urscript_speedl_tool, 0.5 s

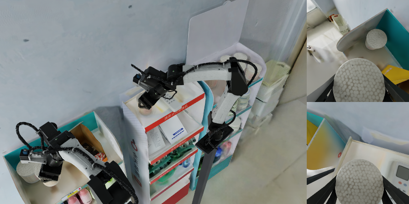R -42 896 846, -49 82 28, 51 1 86, 76. L -409 916 498, -56 83 -4, -6 0 100, 77. Camera 1097, 0 73 68, 100 0 0

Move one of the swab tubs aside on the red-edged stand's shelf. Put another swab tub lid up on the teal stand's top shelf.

speedl(in_tool([0.001, 0.000, 0.000, 0.00, 0.00, 0.00]), a=5) # right
rq_move(91) # right
speedl(in_tool([-0.012, -0.025, 0.140, 0.12, 0.00, -0.16]), a=5) # left
rq_move(93) # left
